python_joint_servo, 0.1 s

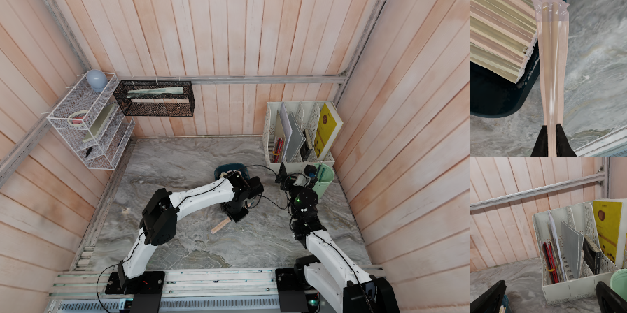R joints 11 52 17 38 16 12, 333 -286 259, 100 -8 4, -7 -97 -21, 91. L joints -60 127 110 -77 -4 -9, 219 -48 86, 3 9 -100, -78 -62 -8, 9. Camera -122 -53 885, 63 -1 -77, -2 -100 0
right.servo_j([0.191, 0.909, 0.300, 0.664, 0.276, 0.203])
right.gripper.move(0.091)
left.servo_j([-1.044, 2.209, 1.925, -1.344, -0.076, -0.154])
left.gripper.move(0.009)

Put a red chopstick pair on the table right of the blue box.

left.servo_j([-1.080, 2.202, 1.809, -1.061, -0.028, -0.119])
left.gripper.move(0.002)
